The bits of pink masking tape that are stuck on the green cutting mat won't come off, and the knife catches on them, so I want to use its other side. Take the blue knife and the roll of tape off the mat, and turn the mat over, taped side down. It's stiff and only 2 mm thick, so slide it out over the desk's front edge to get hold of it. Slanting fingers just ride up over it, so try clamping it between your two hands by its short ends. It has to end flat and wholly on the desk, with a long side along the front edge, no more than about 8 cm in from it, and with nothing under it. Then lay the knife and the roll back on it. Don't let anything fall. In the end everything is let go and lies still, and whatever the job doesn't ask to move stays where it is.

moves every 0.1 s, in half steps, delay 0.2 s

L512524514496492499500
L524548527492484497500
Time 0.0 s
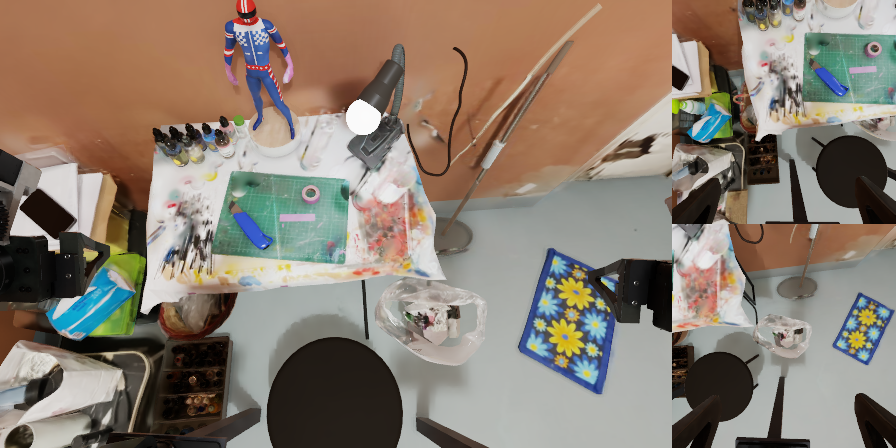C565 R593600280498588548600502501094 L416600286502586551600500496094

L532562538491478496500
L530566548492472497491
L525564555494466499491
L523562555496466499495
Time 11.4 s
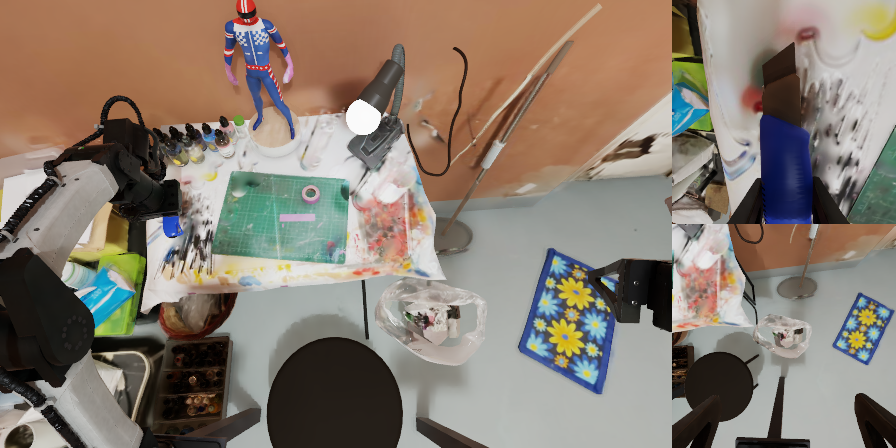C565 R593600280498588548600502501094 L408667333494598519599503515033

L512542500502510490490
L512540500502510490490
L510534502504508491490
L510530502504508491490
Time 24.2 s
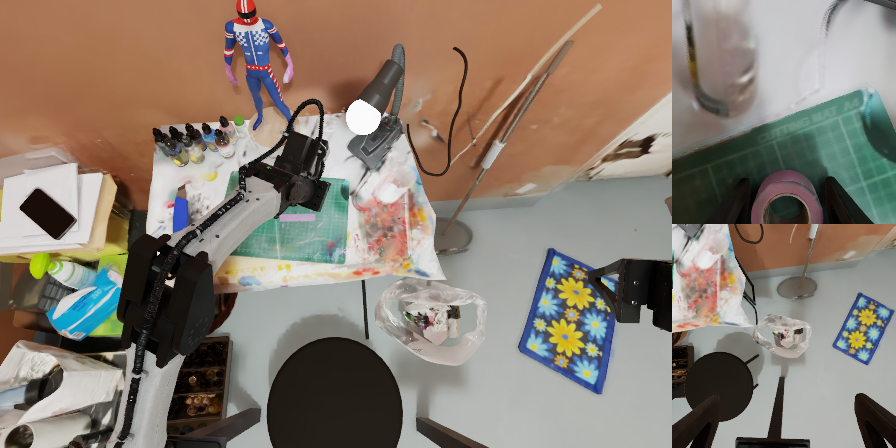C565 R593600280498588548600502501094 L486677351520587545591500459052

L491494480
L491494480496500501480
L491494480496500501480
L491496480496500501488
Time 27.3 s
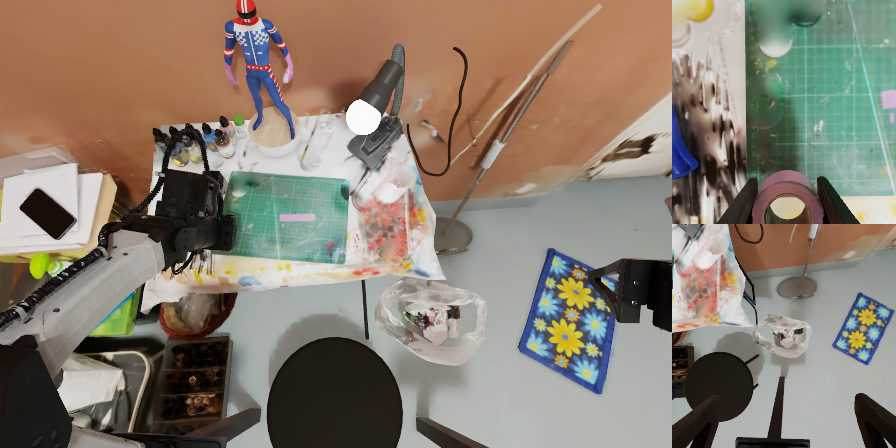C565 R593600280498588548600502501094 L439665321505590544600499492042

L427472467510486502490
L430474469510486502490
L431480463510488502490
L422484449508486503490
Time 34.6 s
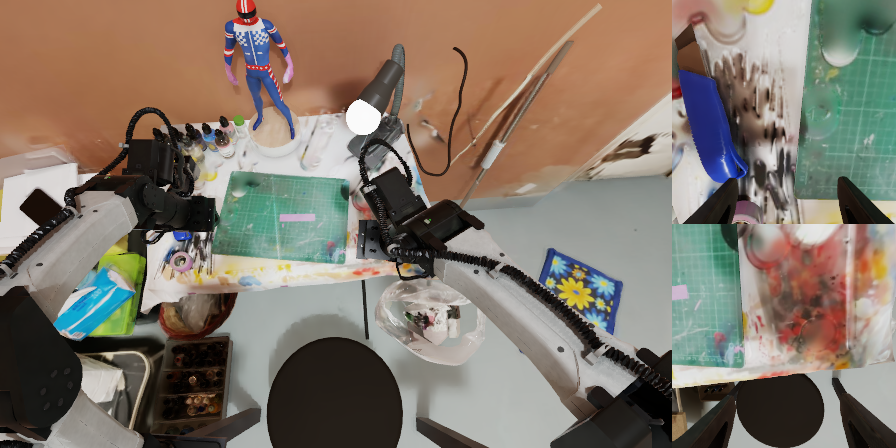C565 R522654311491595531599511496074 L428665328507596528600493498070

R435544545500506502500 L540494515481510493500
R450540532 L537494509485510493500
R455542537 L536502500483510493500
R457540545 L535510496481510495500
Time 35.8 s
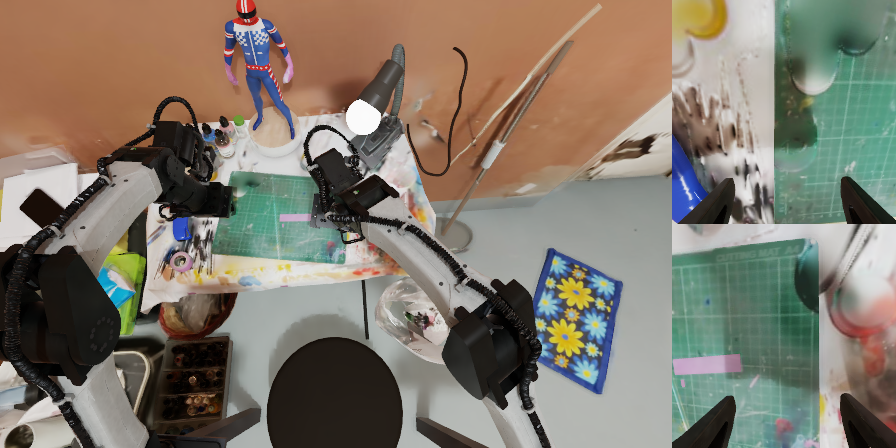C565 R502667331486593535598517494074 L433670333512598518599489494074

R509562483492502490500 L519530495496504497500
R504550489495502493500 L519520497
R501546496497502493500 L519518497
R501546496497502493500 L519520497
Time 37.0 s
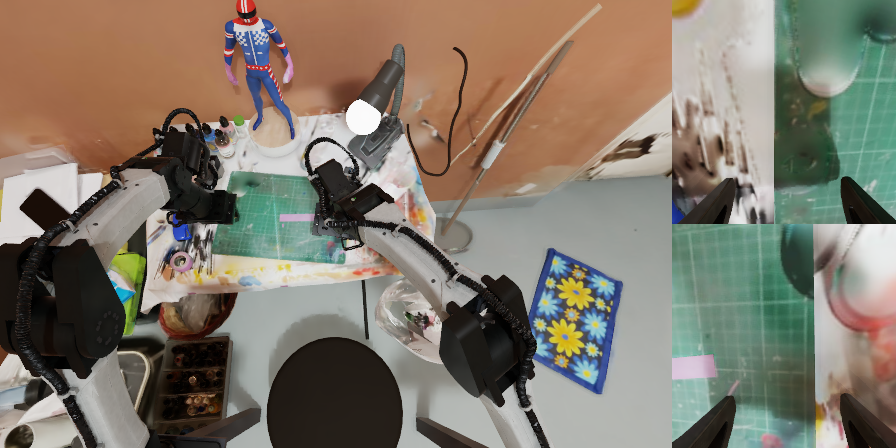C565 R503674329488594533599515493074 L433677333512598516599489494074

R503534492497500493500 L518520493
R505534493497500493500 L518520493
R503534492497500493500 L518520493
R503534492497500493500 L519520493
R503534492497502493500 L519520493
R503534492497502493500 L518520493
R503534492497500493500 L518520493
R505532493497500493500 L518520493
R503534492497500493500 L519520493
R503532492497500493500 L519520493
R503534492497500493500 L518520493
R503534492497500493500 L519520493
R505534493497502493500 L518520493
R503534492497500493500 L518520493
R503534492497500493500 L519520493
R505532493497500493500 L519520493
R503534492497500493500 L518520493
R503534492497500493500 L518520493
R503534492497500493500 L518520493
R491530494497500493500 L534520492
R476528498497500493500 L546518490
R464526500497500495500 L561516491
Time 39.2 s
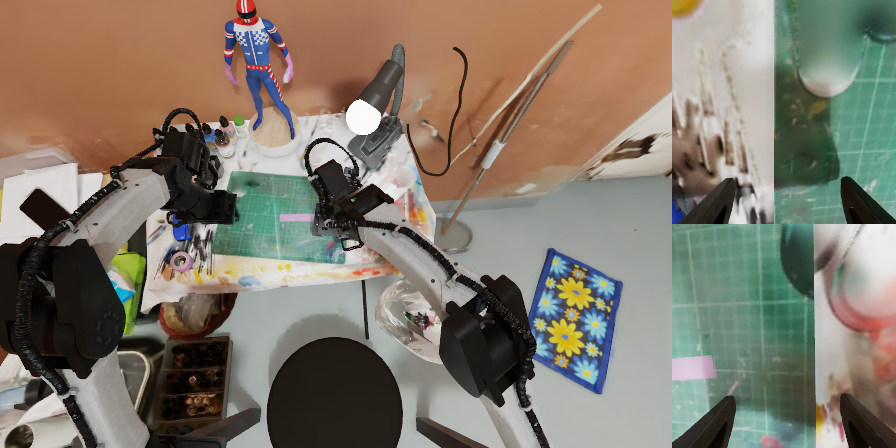C565 R503674329489594533599514493074 L433677333512598516599489494074

R460526497493502495500 L571514488497504495500
R467526490489502492500 L574514485495502495500
R465526490489502492500 L570516482493498495500
R480528466487496496500 L570516460493496493500
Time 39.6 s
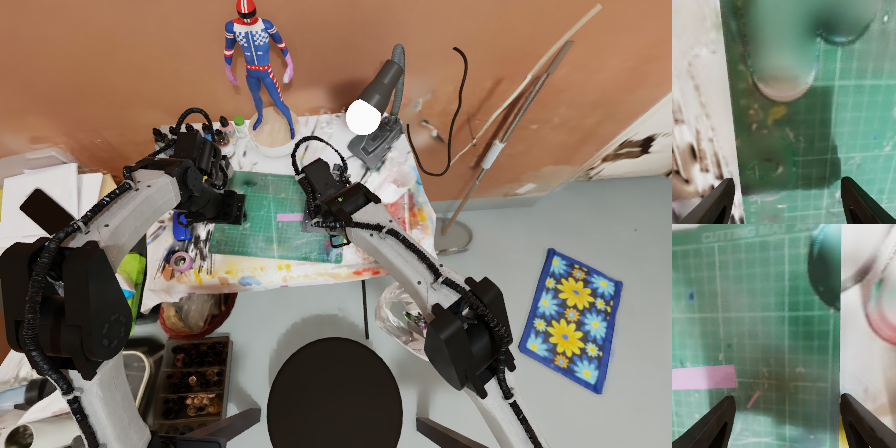C565 R497674333490593536599513493075 L438677333510598518599492491075

R488526441486492500500 L578518439494496491500
R496526418481486503500 L584514415490496486500
R498522408479484504500 L591512400487494483500
R497526414479484506500 L586510392483492481500
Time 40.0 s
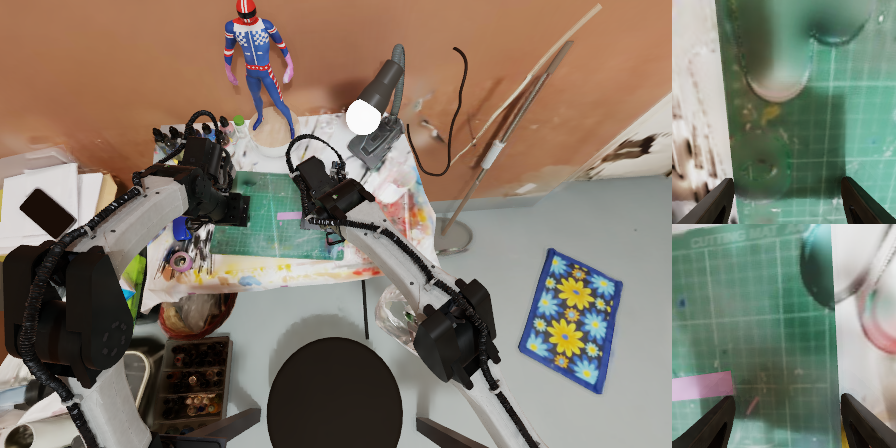C565 R499674330494594535599509493075 L440677331505597523600497495075

R492526417480482509500 L581510388481490480500
R491526415478482510500 L580506384481490480500
R490524411478482510500 L580504384481490480500
R490522411476482510500 L579508388481492480500
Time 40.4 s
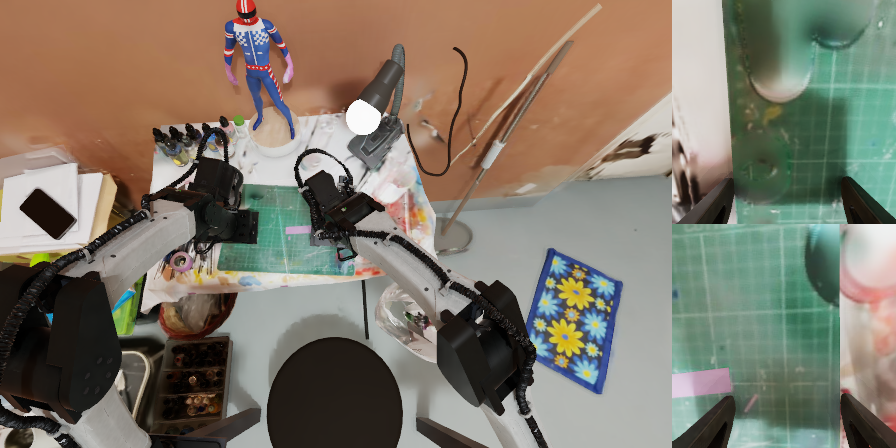C565 R503675323495595532600507496075 L445677323504597525600497498075

R487516412476482512500 L574512402481492480500
R480518421476484512500 L570510413483494481500
R474518432479486513500 L564508428481496480500
R472520438479486513500 L560508427481498480500
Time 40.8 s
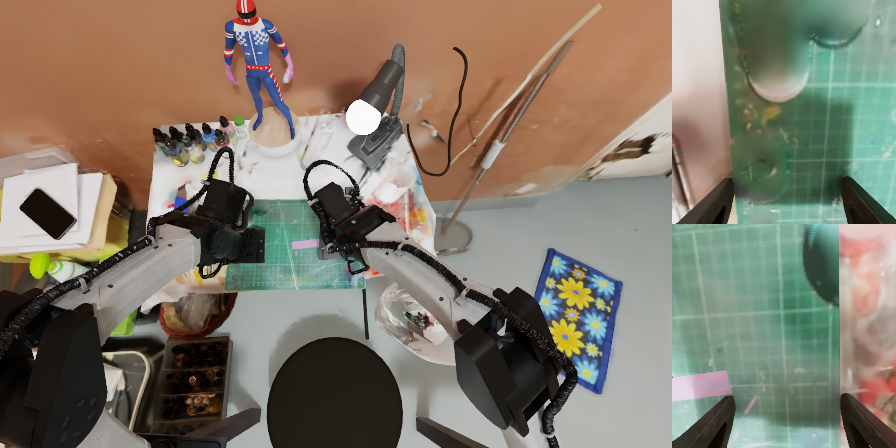C565 R507675316495596528600505501075 L449677312502597526600497503075

R473518436479486513500 L559506429481498480500
R473520434477486512500 L562508426481500480500
R473518434477488512500 L562508428479500480500
R473518436477488512500 L561506430479500480500
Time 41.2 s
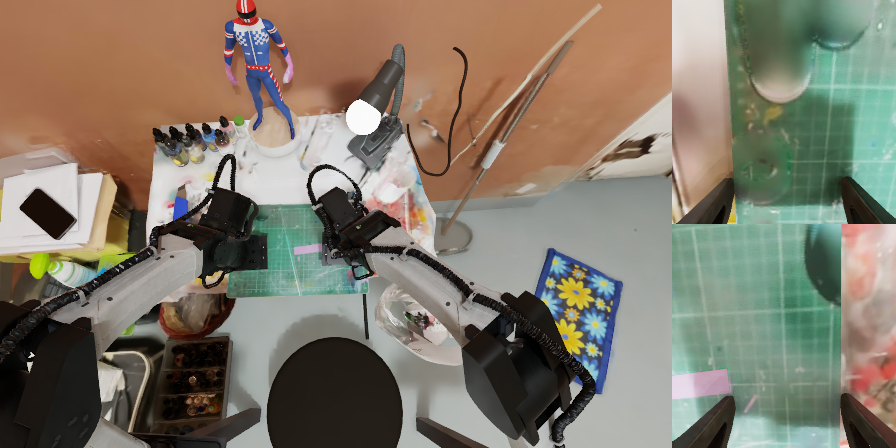C565 R508675314494596527600505503075 L450677309502597526600497506075

R473516434477488512500 L561506430480500478500
R474512432477488512500 L562506428482500478500
R471510436477488512500 L559504433482502478500
R470510442479490513500 L555504441482502478500
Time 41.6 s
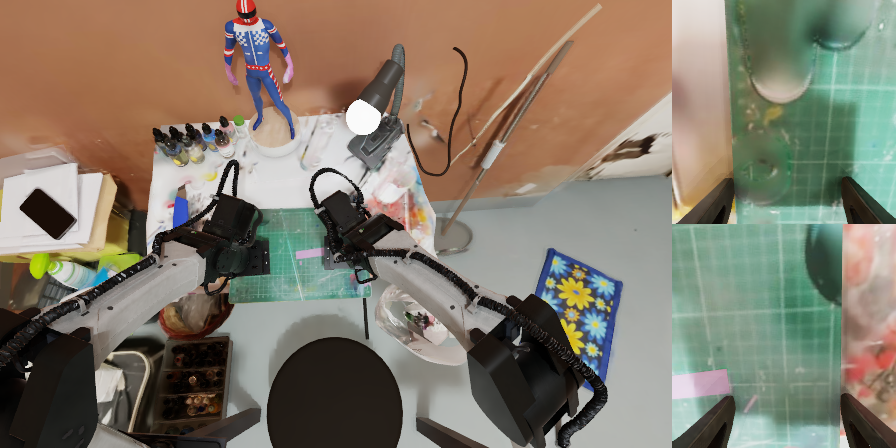C565 R509675311494596526600505504075 L452677306501597526600497508075

R467510447479490513500 L554504449480502478500
R467508447479490513500 L554504449480504478500
R467510447479490513500 L554502449482504478500
R500500500500500500500 L500500500500500500500
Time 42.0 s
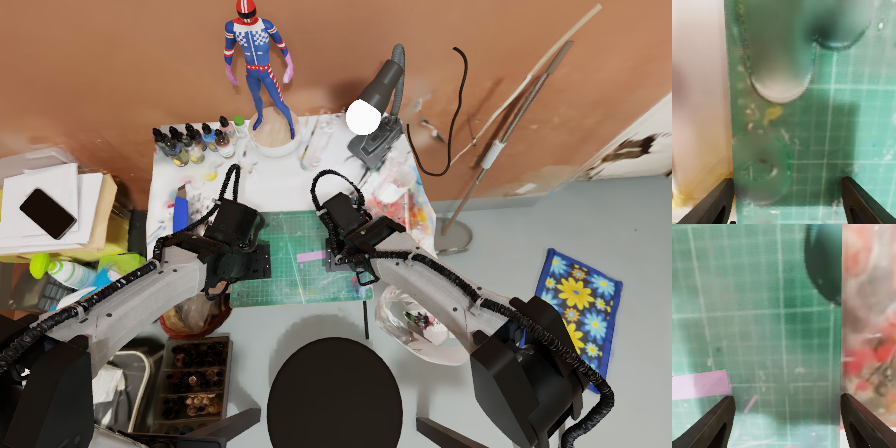C565 R510675311494597525600505504075 L452677305500597526600497508075

hold
L503500494
R496500497 L503500494
R496500497 L505500495
R496500497 L503500494
R496500497 L505500495
R496500497 L503500494
L505500495
L503500494
L505500495
L503500494
L505500495
L505500495
L505500495
L503500494
L503500494
L503500494
L503500494
L503500494
L503500494
L503500494
L503500496
L503500496
L503500496
L503500496
L503500496
L503500496
L503500496
R512482500 L489482494
R526462501 L474462495
R523428494 L465426502
R520392491502502502500 L458392509
R518392493508510510500 L442394540506500501500
R511404496518518515500 L431416557508502501500
R512434492517522517500 L424450551
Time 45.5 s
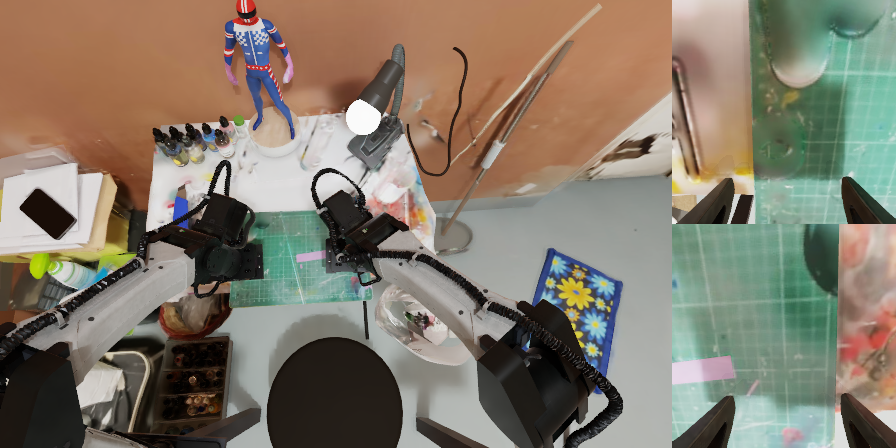C565 R509668309491597524600508505075 L448669305502597523600496509075

R508466487517524517500 L421476547497504506494
R499476496521526520500 L424492551495506505494
R493472503524528523500 L423500557495506505500
R493462517525524521500 L440496540497506506500
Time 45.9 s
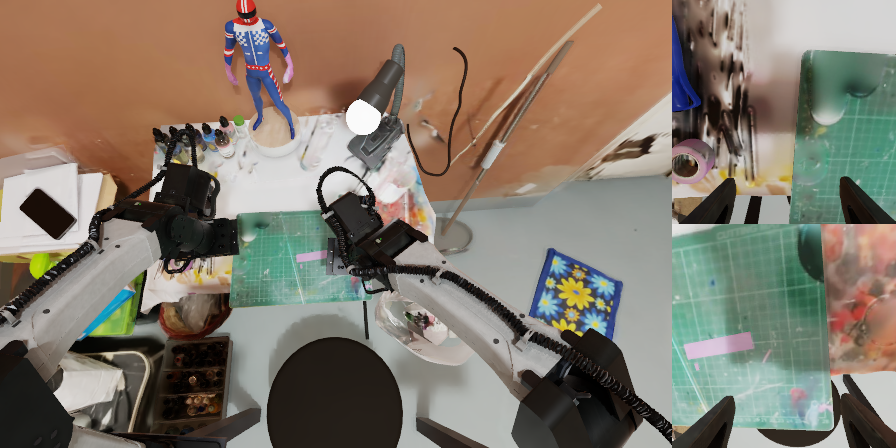C565 R510664304487595528599515497075 L437664314501597524599496511070

R490454521527524521506 L440492540499506506500
R493456519528526523506 L437490546499506504500
R494462511528528523500 L425494558499506504500
R499462516525524517500 L435496543
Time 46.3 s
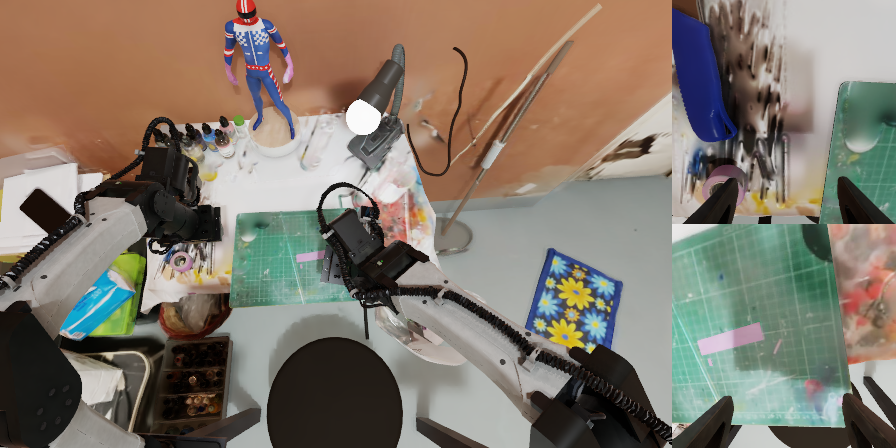C565 R507664301480592534597524490080 L429665320501598522599497510070

R498458522529526517500 L434496539497504506493
R498456524531530520500 L436496541497504506493
R499458516531532522500 L425496556497504504500
R502456523527528517500 L436498539
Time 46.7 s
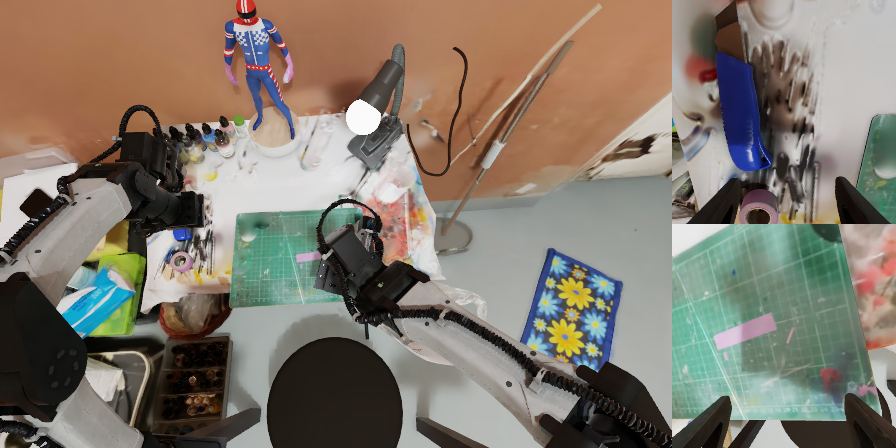C565 R504664298476589539594532485080 L420665326500598521599498511065

R498454522532532524500 L447512521
R495454517536538529500 L464526510495504503500
R491456506539544533505 L474522510497504504500
R484448507540546538505 L479512513
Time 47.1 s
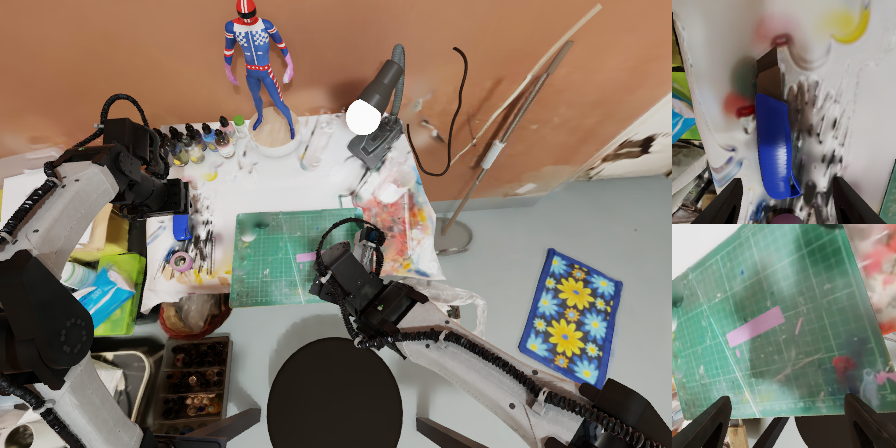C565 R502664295473584547589540479080 L412667333499598520599498511063

R483442515544550540500 L481496513503504505500
R487438518545552543500 L483490515506502503500
R489438518545552543500 L481490515506502503500
R491438517543554544500 L483490515506502503500
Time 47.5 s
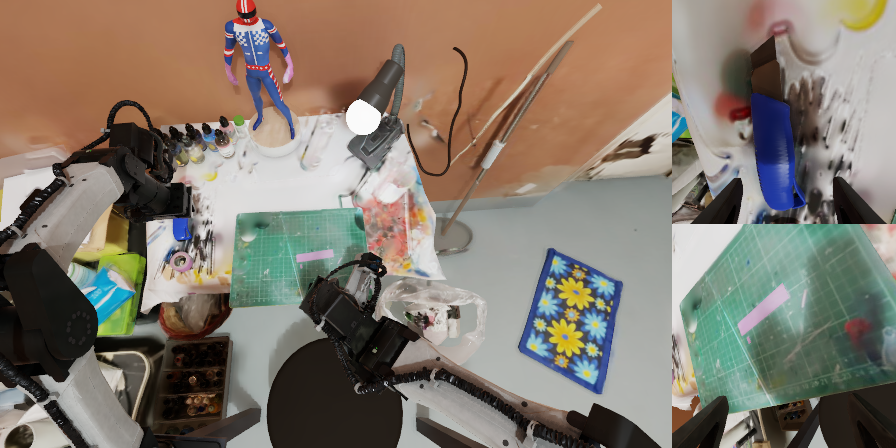C565 R497665288470575559580553472084 L412670332500599517600498510063

R493438517543554546505 L481490515506500503500
R496442513543554546505 L481490515506500503500
R500454510539556544500 L481490513505500505500
R503466507537556541500 L481490513505500505500
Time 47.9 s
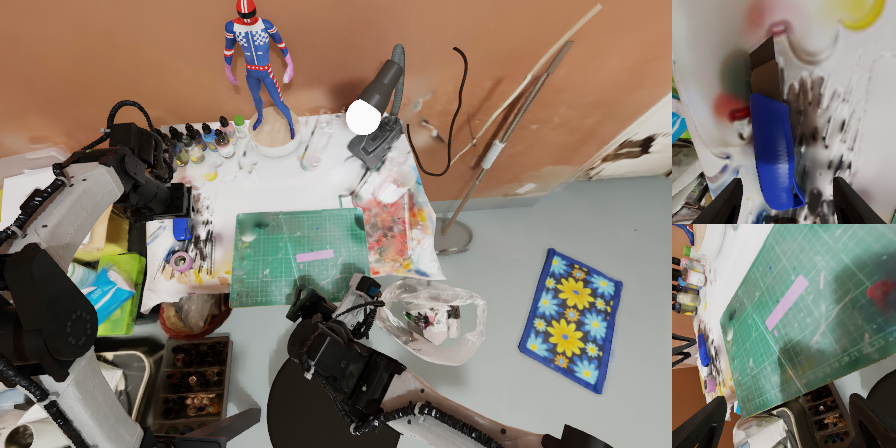C565 R492662284469560574563571469088 L412670332500599517600498509063

R507476507536556539500 L481490513505500505500
R511478508536556539500 L481490513505500505500
R514478511536556539500 L481490513
R512476510537556541500 L482490511
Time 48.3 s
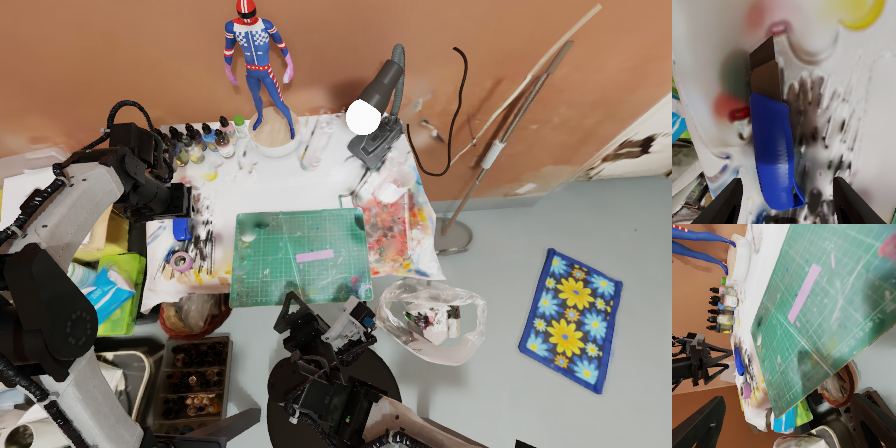C565 R486661279474543586542586470089 L412670332500599517600498509063

R508480512537552543505 L482490511
R504486509537550545505 L482490511
R514498515530542538500 L482490511
R519504520525534531500 L482490511
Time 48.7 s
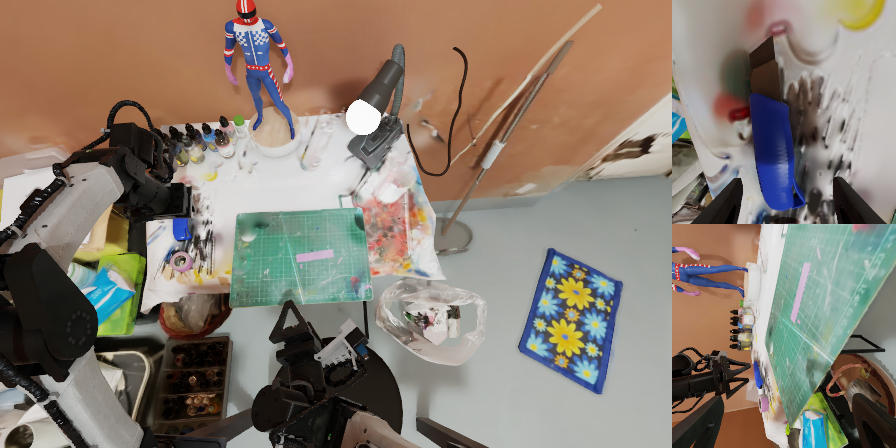C565 R483664276483529594524594475093 L412670332500599517600498509063

R524502523520528524500 L484490511
R522498522519522520500 L488494508
R520496522515520517500 L493498505
R521496520514518513500 L495500503
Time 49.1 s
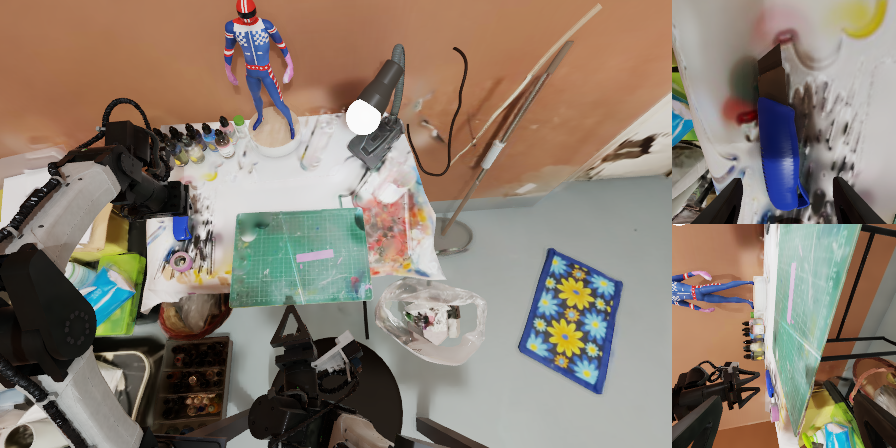C565 R483669276487521597512597480093 L410669333500598519600499509063

R523500518513518508500 L495500503
R523502518513518506500 L495500503
R523504518511518504500 L495500503
R521500518511516504500 L495500503
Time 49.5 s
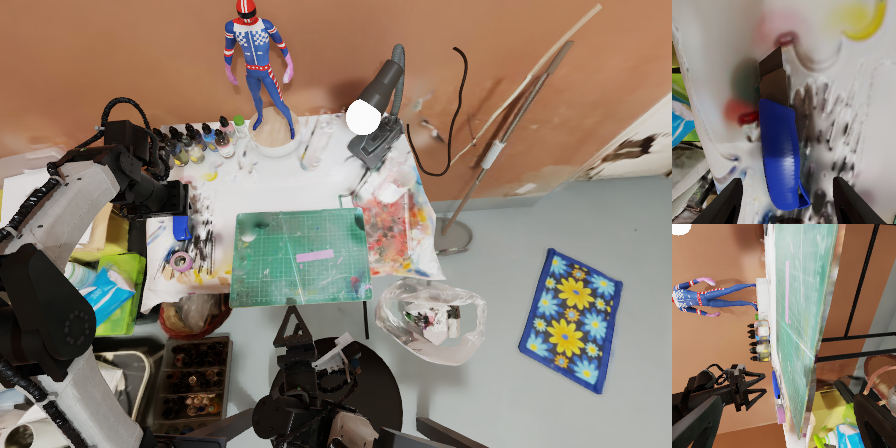C565 R482671276487518597506598482093 L410669333500598519600499509063

R522492516510516502500 L495500503
R522488516510516502500 L495500503
R523486516508516499500 L497500504
R523488516509516497500
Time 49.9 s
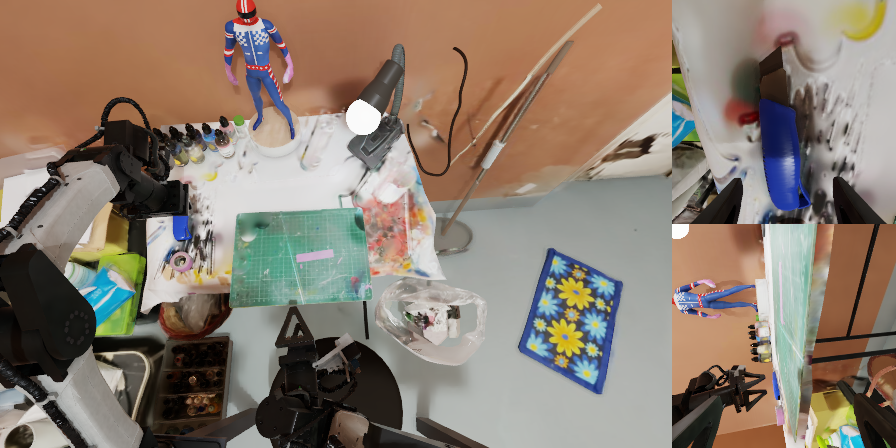C565 R482673276487517598504599484093 L410669333500598519600499509063

R523490516507516497500
R523490516507516497500
R523492516507516497500
R526492515507516497500
R526492515507516497500
R526494515507516497500
R526494515507516497500
R526494515507516497500
R526494515507516497500
R526494515507516497500
R522494514507514497500
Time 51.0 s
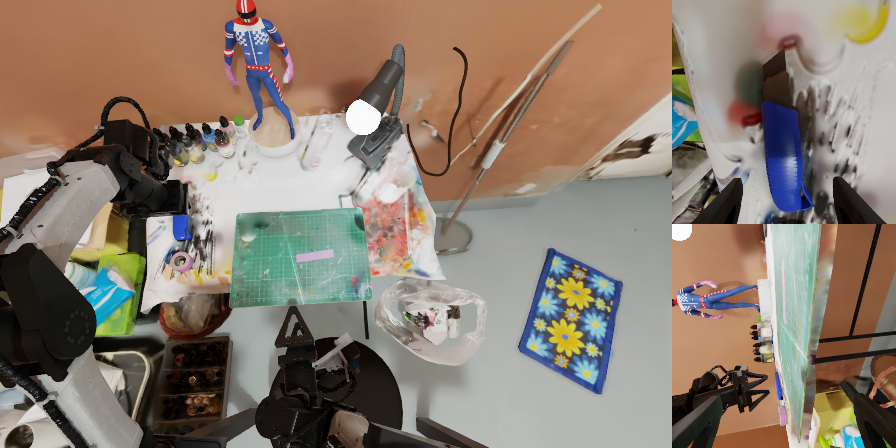C565 R482672277488516598503599485093 L410669334499598519600500509063

R516494511505510497500
R511496508502506498500
R507496507
R507496507
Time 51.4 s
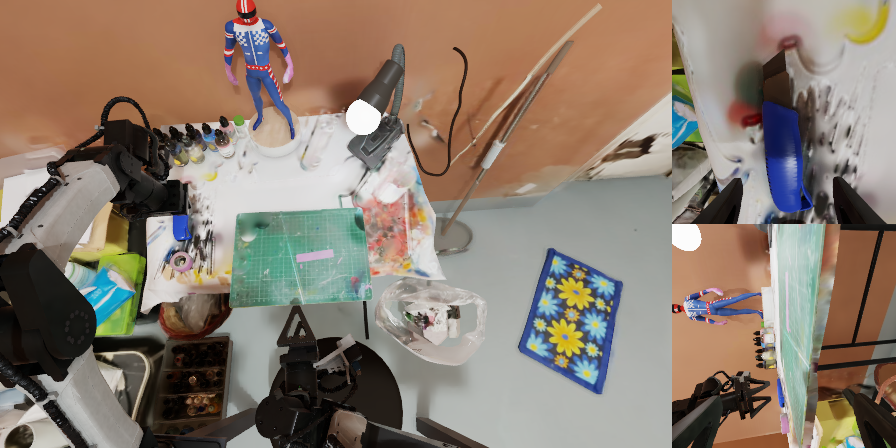C565 R484672277492514599503599487093 L410669334499598519600500509063

R507496507
R507498507
R507498507
R507498507
R507498507
R507498507
R504498521
R504498537
R499500549
R497504550
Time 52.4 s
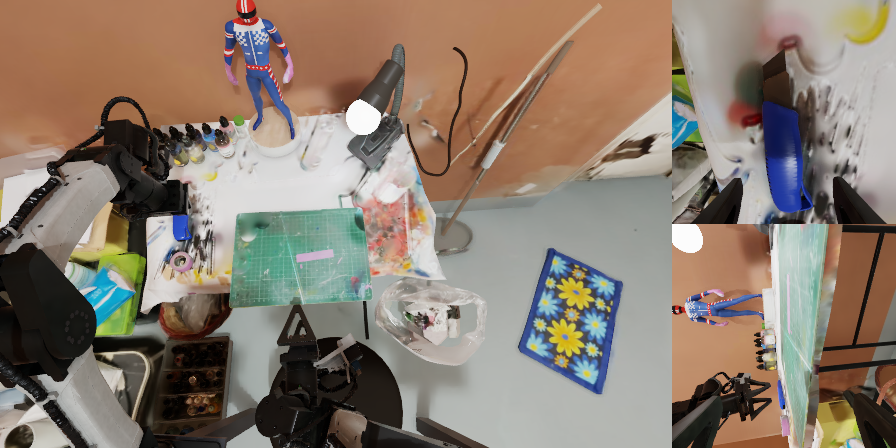C565 R484672278493513599503599487093 L410669334499598519600500509063

R490506547
R486506546498494498500
R485504530498492500460
R487504516498492500460
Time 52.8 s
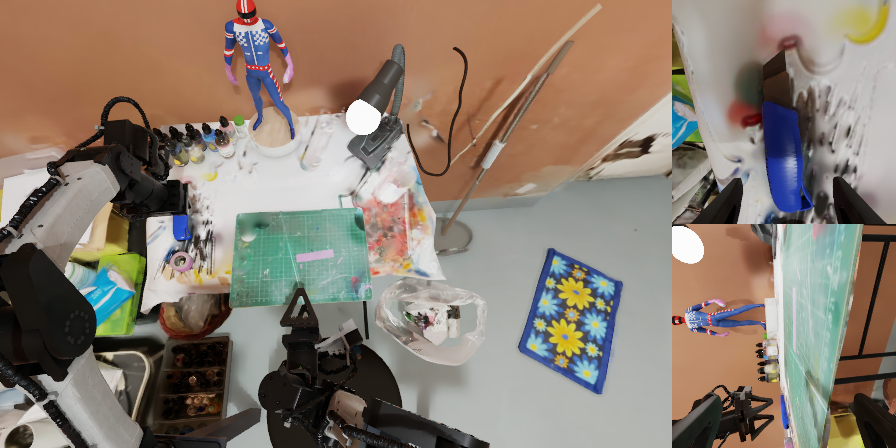C565 R485672286498512599503599488093 L410669334499598519600500509063

R487504504498492500460
R488504500498492500460
R488502500498494502460
R489500502498494502475
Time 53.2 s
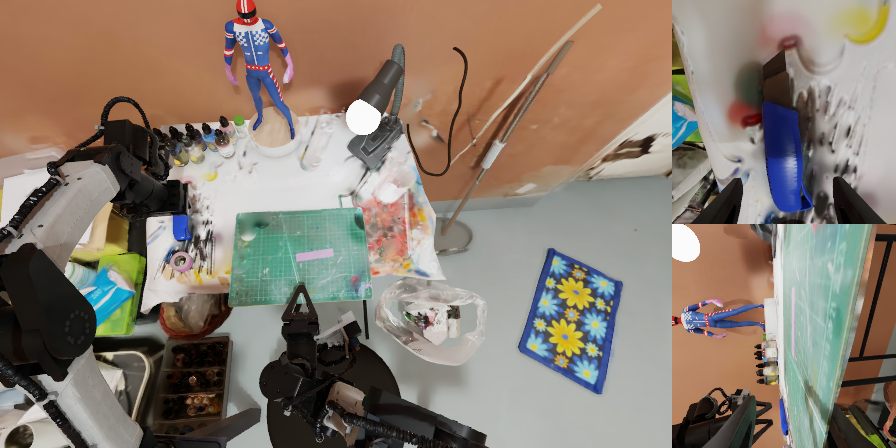C565 R485672289497513599504599487026 L410669334499598519600500509063

R489498502498494502492
R490502500498494500500
R490502500498494500500
R490502500498494500500
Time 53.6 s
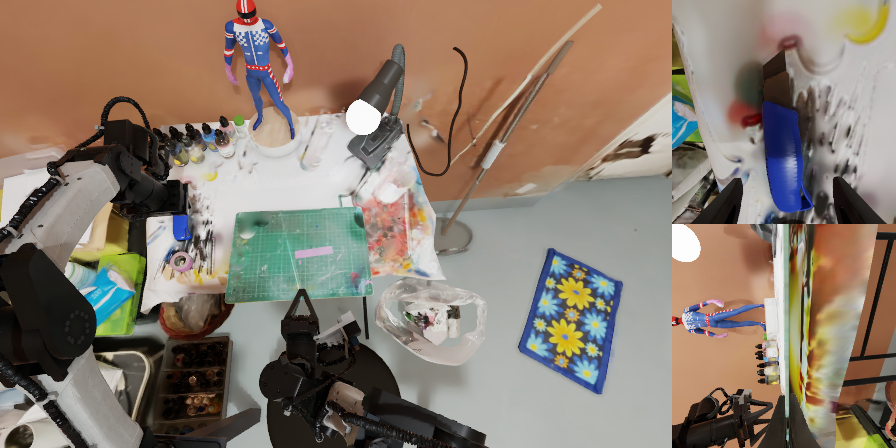C565 R484672289497512599502599488002 L410669334499598519600500509063

R491456496513494498499
R491408494527494499499
R493372493527494485499
R499346492523496474499
R502326490519498465499
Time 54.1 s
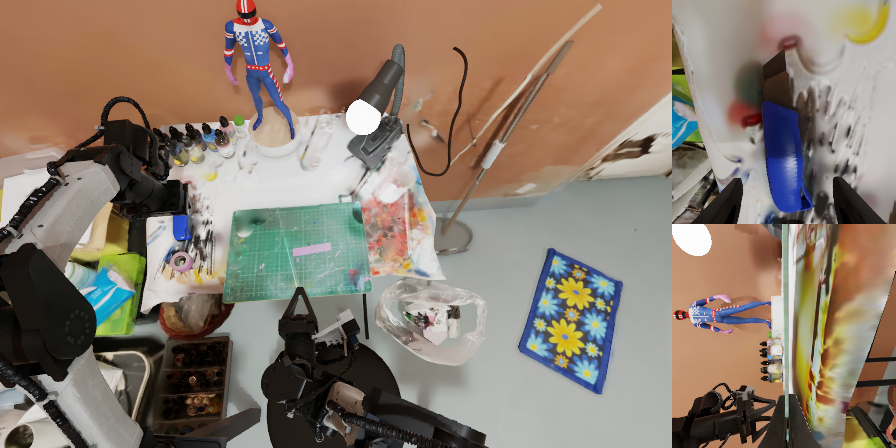C565 R484668289496508600507599493002 L410669334499598519600500509063

R499342492516498480499
R500346490513498474499
R502364486509500461499
R503356484507500450499
